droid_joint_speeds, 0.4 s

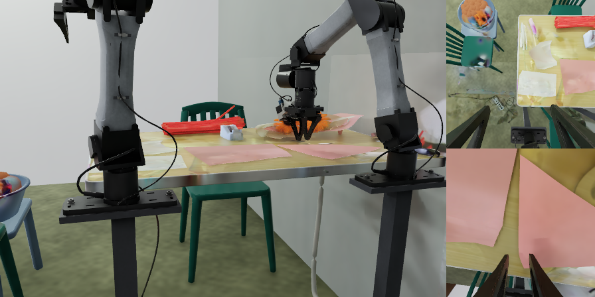R joints 15 106 75 -61 -1 -1, 313 -225 51, -4 0 -100, 28 -96 -1, 33. L joints 14 76 99 -83 6 11, 276 359 314, 51 1 -86, 2 -100 0, 92. Camera -709 325 262, 94 -28 -22, -28 -96 1

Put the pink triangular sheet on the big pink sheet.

[0.00, 0.00, 0.00, 0.00, 0.00, 0.00, 0.65, 0.00, 0.00, 0.00, 0.00, 0.00, 0.00, 0.00]
